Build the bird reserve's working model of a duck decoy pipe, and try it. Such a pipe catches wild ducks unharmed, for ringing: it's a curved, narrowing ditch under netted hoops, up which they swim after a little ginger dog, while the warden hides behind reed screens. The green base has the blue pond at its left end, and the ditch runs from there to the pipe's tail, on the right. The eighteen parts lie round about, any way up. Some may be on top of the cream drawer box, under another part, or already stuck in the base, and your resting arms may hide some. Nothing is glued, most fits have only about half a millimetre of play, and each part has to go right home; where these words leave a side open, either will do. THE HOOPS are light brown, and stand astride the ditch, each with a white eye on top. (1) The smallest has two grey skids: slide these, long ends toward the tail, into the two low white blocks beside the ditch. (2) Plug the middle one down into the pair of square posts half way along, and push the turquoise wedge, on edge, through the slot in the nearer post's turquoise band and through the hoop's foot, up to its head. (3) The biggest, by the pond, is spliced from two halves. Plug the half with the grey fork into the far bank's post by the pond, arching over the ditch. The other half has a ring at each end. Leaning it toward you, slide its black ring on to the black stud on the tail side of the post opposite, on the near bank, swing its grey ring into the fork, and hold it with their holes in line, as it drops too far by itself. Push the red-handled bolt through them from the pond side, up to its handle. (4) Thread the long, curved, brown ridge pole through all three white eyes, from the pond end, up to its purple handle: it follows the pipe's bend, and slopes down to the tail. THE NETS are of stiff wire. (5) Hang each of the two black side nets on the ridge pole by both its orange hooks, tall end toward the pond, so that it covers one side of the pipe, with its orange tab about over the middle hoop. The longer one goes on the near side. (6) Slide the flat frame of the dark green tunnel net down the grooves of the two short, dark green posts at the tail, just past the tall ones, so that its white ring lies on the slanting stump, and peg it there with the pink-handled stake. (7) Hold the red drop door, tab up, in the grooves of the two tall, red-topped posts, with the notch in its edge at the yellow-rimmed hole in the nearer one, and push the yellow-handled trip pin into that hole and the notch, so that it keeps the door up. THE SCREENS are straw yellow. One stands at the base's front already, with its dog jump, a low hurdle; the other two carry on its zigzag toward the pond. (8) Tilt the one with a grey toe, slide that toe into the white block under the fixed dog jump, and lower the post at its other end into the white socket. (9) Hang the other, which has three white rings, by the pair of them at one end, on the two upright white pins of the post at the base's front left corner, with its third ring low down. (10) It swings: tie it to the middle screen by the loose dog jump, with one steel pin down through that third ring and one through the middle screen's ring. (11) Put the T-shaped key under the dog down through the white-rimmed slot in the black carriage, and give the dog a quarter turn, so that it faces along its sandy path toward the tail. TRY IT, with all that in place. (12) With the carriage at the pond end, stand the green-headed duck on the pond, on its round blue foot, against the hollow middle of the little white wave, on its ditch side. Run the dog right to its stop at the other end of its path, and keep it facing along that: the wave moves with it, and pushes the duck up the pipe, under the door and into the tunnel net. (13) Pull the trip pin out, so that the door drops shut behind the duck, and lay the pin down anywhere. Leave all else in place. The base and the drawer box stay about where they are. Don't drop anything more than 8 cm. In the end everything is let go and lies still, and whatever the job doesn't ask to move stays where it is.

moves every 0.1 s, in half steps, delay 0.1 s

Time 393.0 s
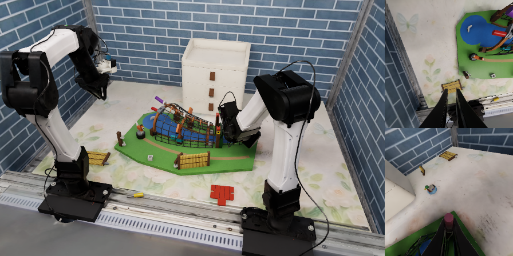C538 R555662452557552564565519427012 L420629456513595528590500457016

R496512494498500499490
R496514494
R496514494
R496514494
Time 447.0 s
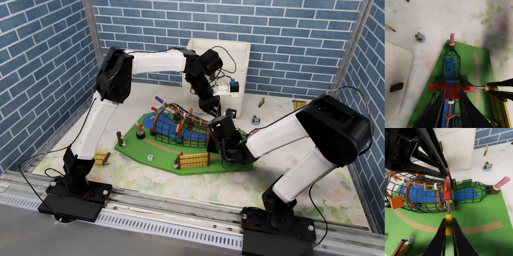C538 R520652428494550586598519497011 L526645451554584499498500400026

hold
R503502503
R503502508
R502502510
R500500511
R499500513
R496500514
R493498512
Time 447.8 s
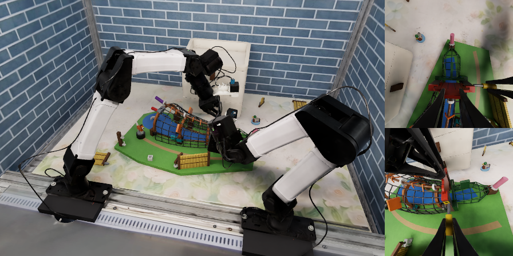C538 R521652429495550586598518495011 L526645451554584499498500400026

R489496510
R488494508
R488494508
R488494508
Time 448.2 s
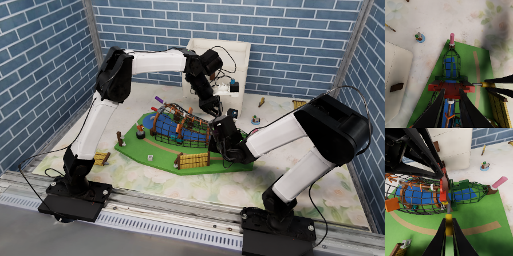C538 R521652429495551586598518495011 L526645451554584499498500400026

R490494509
R492494508
R495492507
R495490507
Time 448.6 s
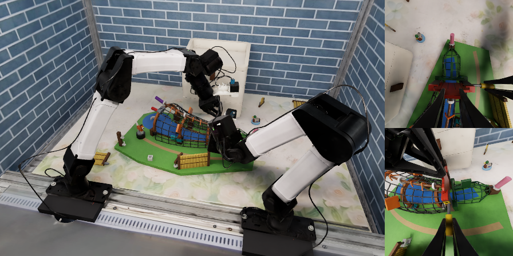C538 R521653429494552585598517497011 L526645451554584499498500400026

R500500500500500500490
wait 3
R498498499
R494496498
R494494499502498501490
R494492499
R495488502
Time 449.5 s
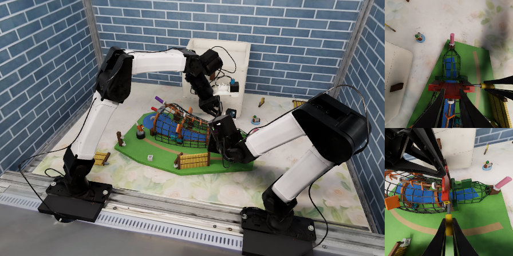C538 R521653429494552585599517497011 L526645451554584499498500400026

R493486501504500500490
R494484504
R496482505506502501490
R497480507508504501490
R500478511508504501490
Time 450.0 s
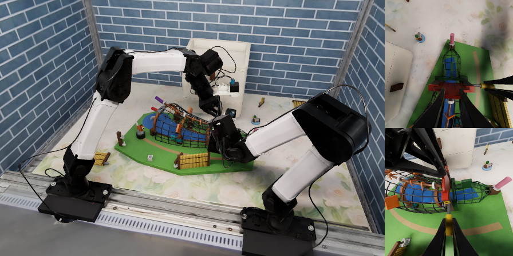C538 R521653429494552585599516497011 L526645451554584499498500400026

R500478511508504501490
R498478510508504501490
R496478509507504503490
R496478509507504503490
R498478510509504504490
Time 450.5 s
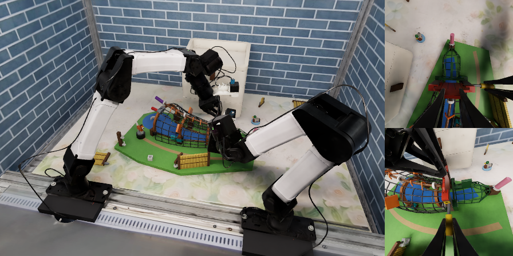C538 R521653429494552585599516497011 L526645451554584499498500400026

R496478509509504504490
R496478509509504504490
R496478509509504504490
R496482505507502503490
R496488500506502502490
R496488500
R497494497502500501490
R500500496
R501500494
R497496492
R496492489504500500490
R496492489
R501492492
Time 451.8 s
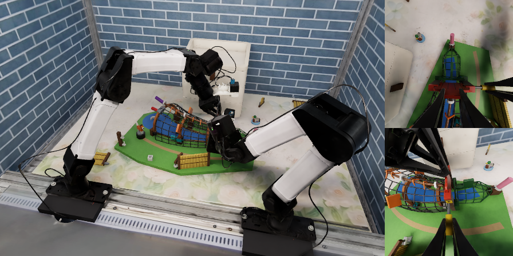C538 R519653429493552585599516499011 L526645451554584499498500400026

R507494494
R507494494
R507496494
R507496494
R509498495
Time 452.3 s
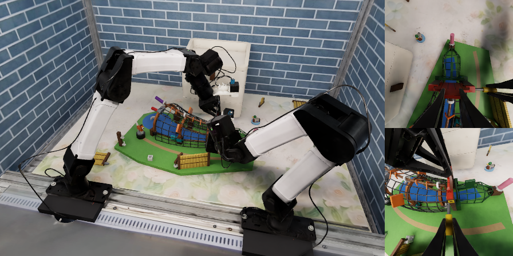C538 R519651428492550586599516499011 L526645451554584499498500400026

R509504495
R506508496
R504510495
R504512495
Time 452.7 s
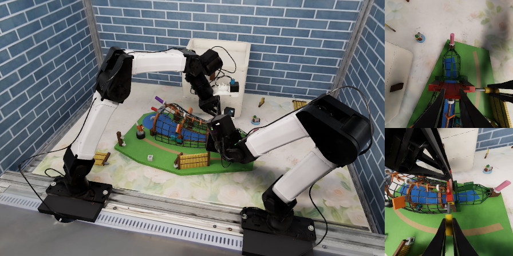C538 R519650429493549587599516498011 L526645451554584499498500400026

R504512495
R504510495
R502510496
R501506498
R501504498
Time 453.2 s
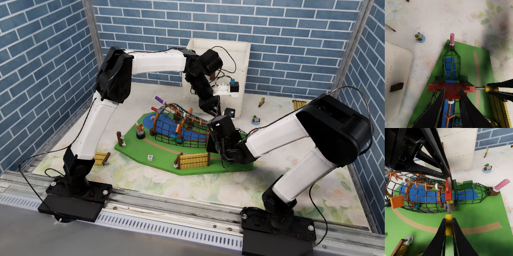C538 R520651428494550587599516498011 L526645451554584499498500400026

R501504498
hold
hold
hold
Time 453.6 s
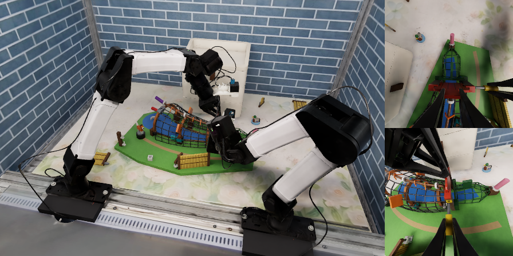C538 R520652428494550586599516498011 L526645451554584499498500400026

hold
R500502504497500501490
R505504509497502501490
R503504508
R499500506
R497496507
R497496507
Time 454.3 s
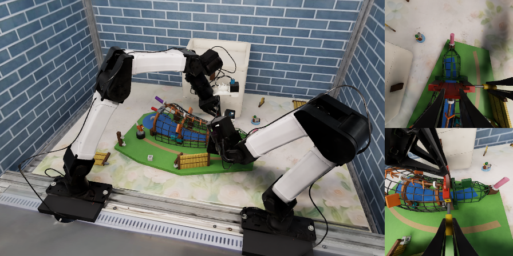C538 R520653428495551586599515497011 L526645451554584499498500400026

R497496507
R497494507
R495494507
R496492505
R494492504
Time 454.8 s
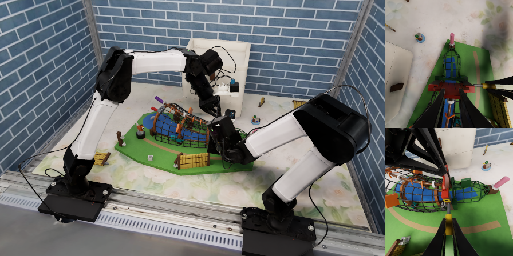C538 R520653428495552585599515497011 L526645451554584499498500400026

R496490505
R496490505
R497492503
hold
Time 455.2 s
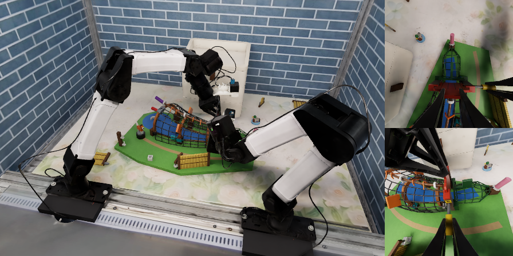C538 R520652429494551586599516497011 L526645451554584499498500400026

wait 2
R501498503
R501500507
R500500509
R500500511
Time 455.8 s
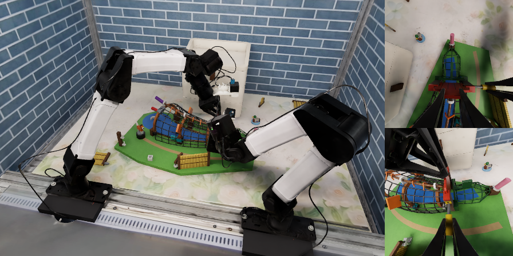C538 R520652429495551586599516497011 L526645451554584499498500400026

R497500512
R500500511
R500502509
R501502507
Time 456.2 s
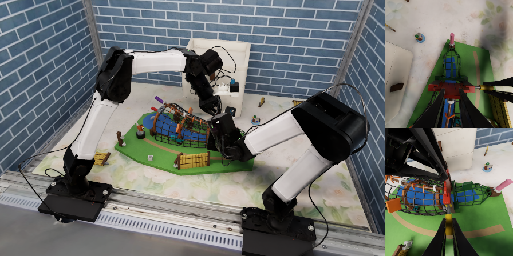C538 R520652431494551586598518496011 L526645451554584499498500400026

R501502507
R502504510
R502504512
R502504512
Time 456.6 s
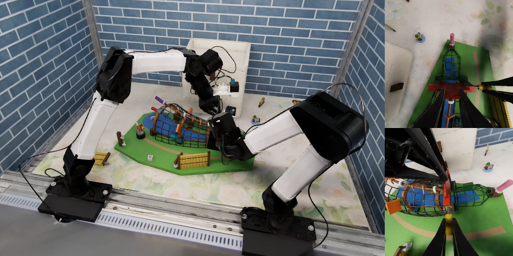C538 R520652432494551586598518496011 L526645451554584499498500400026

R502504512501498494490
R502504512501498494490
R502504512
R502504510
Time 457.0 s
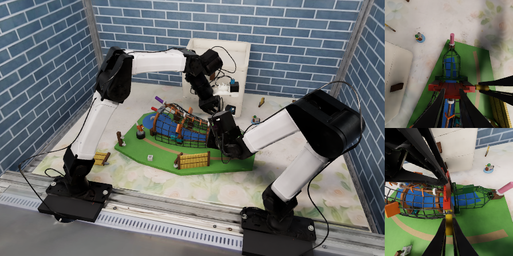C538 R520652433494551586598518496011 L526645451554584499498500400026

R500504509
R501504507
R501504507
R500504504
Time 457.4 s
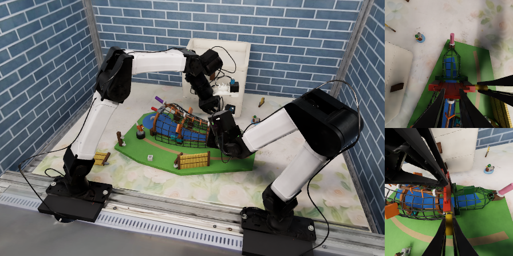C538 R520652434494551586598518496011 L526645451554584499498500400026

R500504504
R502502505
R500500504
hold
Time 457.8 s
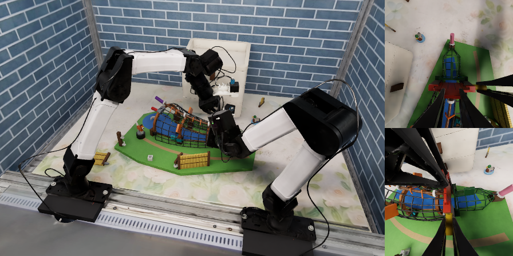C538 R520652435494551586599517497011 L526645451554584499498500400026

R501500503
R500500504
R500500504
hold
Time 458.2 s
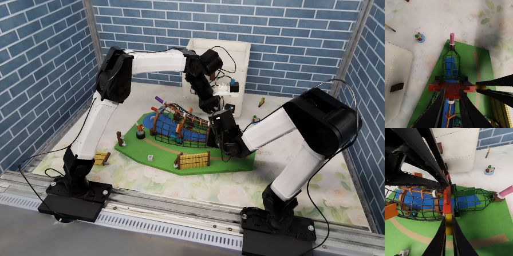C538 R520652435494551586599516497011 L526645451554584499498500400026

R502498501
R503496499
R505494498
R506492496
R505492498
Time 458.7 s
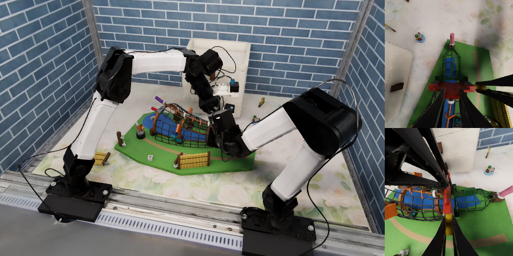C538 R520652435494551586599516497011 L526645451554584499498500400026

R505492498
R506492502
R506492502
R505492504
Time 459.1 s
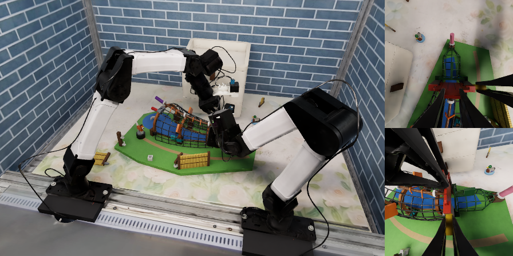C538 R520652435494552585599516498011 L526645451554584499498500400026

R506492502
R506492502
R506492502
R500500500500500500490
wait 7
L503500499500500500514
L502500501500500500509
L499500502
hold
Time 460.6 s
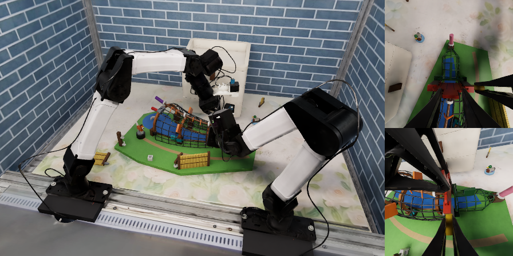C538 R520652435494552585599516498011 L526645450554584498499498400036

hold
hold
hold
hold
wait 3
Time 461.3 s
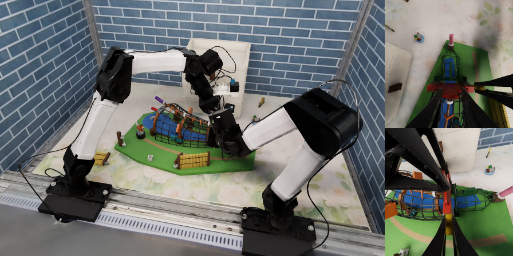C538 R520652435494552585599516498011 L526645450554584498498499400035

R500500500500500500514
R500500500500500500509
R500500500500500500507
hold
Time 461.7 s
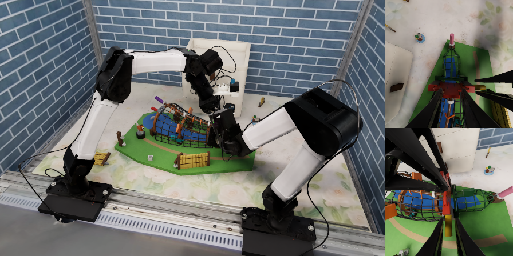C538 R521652435494552585599516497020 L526645451554584499498500400035

R497502497
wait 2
R505500478497502497500
R513498460493504495500
R515498461493504495500
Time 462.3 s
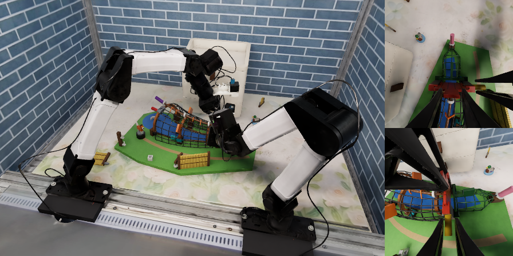C538 R520652434494552585599515498020 L526645451554584499498500400035

R520492454495506496500
R524494449493508495500
R515486445496504498500
R511480450500502500500
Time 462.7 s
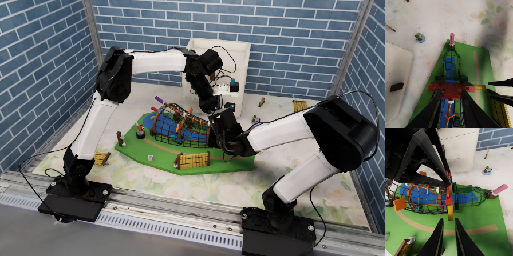C538 R520646428492552585599516500020 L526645451554584499498500400035

R512494466
R516508479497506497500
R518516488495508496500
R517514492497506497500
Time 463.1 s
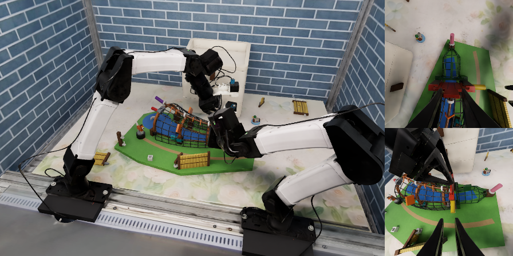C538 R520643424491551586599516501020 L526645451554584499498500400035

R514512493496506498500
R512510492
R511510494
R509508495
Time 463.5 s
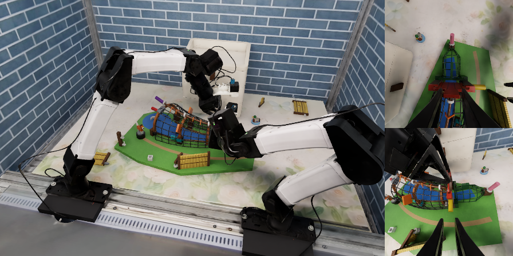C538 R521644424493552585599516499020 L526645451554584499498500400035

R506506496
R503506497
hold
hold
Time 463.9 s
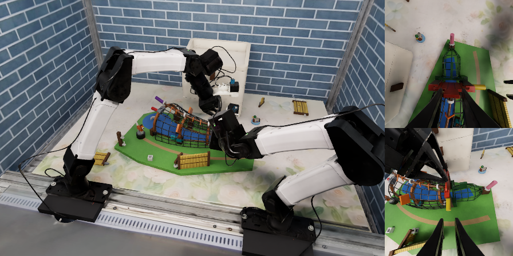C538 R522645424494552585599516497020 L526645451554584499498500400035

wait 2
L488488497497500501500
L474476495496500505500
L450454505493488506540
L434432513489478504540
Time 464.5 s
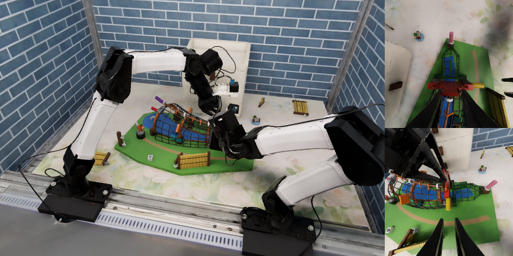C538 R522645423494552585599515497020 L524644450552586497498498400053

R479496504496488500500 L399428537484454506524
R458494506489478500500 L376436555482434507500
R419478517482460501500 L358460556476420511500
R385458529480446502500 L348488550469412515500
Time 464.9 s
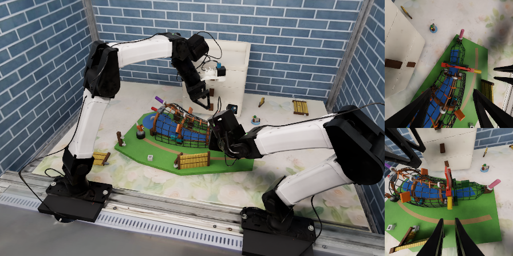C538 R518646423489556582599515503020 L509631459551586507525493403077

R362436536480436506500 L345514535464408517500
R354434535481430509500 L346524529464406517500
R355434529481424509500 L350526518468408514500
R354436524482420512500 L358522510471410511500
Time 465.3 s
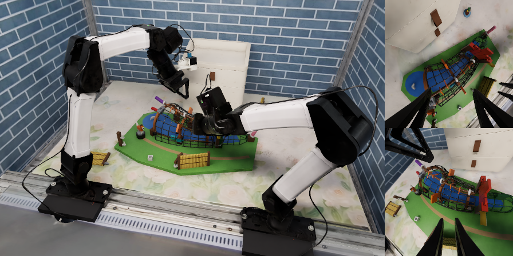C538 R501636430468561572595520525020 L488631466542590513561483423077

R366432523486422512500 L362522501474412510500
R376430525491426516500 L365526496474410510500
R406442520494442513500 L360534485472406510500
R431454518498456510500 L355540477471402511500
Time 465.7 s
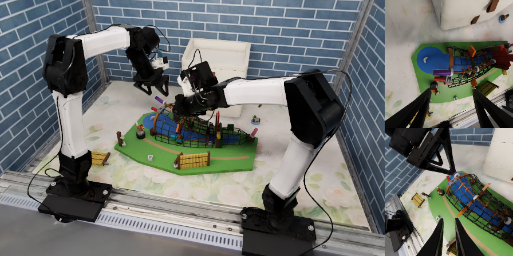C538 R481624438442561553579529554020 L464633468530593519591478464077

R459474504498472506500 L355542463472400510500
R476484500498480504500 L358542456474400510500
R487490499498486504500 L364546446474398509500
R490490502500490504500 L371550442476398509500
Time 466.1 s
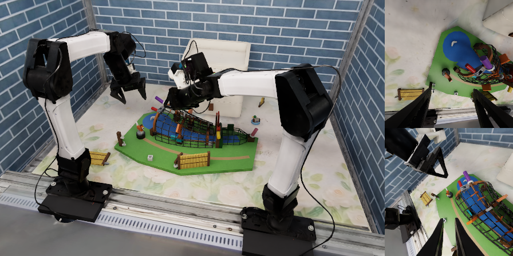C538 R477623438436561547574531560020 L442637464518596520597479514077

R491488505500492504500 L377556431476398509500
R491488505501492503500 L383558428476398509500
R491488505501494503500 L392564423478398510500
R494490504 L397568421481398509500
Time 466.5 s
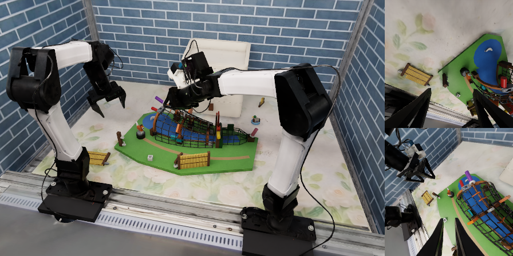C538 R477622438435561545572532561020 L425643455508598516581484556077

R497496501 L406576416483398510500
L409580413484396511500
L425590415486408512500
L435598419487418510500
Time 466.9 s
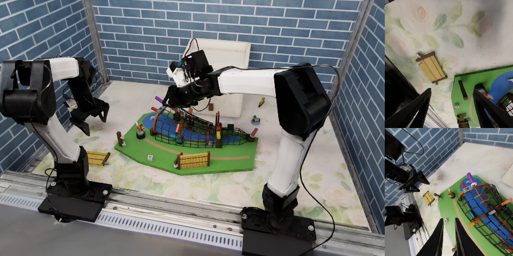C538 R476621438434560544571532563020 L408655441498600509538492592077

L457588433485444509500
L472574449486464507500
L485546469491482507500
L487530479491488505500
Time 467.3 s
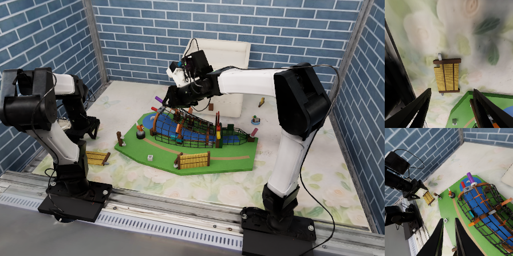C538 R476621438434560544571532563020 L404666433495600504517497598077

L488520482491492505500
L489518480491494505500
L491518476489496504500
L491518474488496503500
